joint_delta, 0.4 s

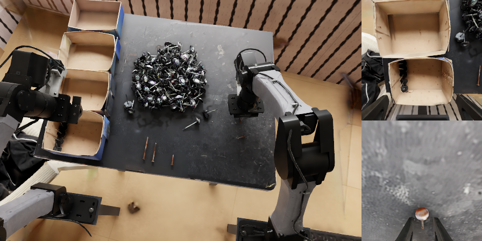R joints 18 122 88 -60 0 7, 359 -190 16, -8 -2 -100, 19 -98 0, 27. L joints -1 69 67 -71 0 -1, 242 311 188, 28 1 -96, 1 -100 0, 92. Camera 15 -39 903, 32 4 -95, 14 -99 0

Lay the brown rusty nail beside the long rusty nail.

R500502497507499497497 L500500500500500500501
